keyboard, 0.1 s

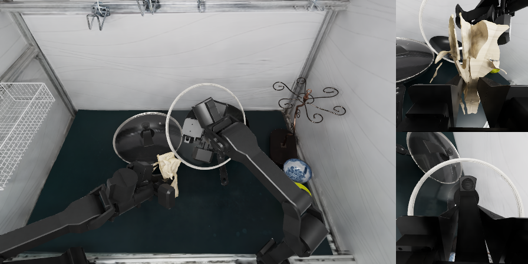R 26 566 498, -16 64 75, 28 -70 66, 27. L -91 640 356, 64 40 66, 77 -32 -56, 18. Camera 890, 0 76 65, 100 0 0

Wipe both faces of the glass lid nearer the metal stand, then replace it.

R> d1 f1 w6 k1 e1 j1 x27 L> d1 f4 s2 e1 j3 x18
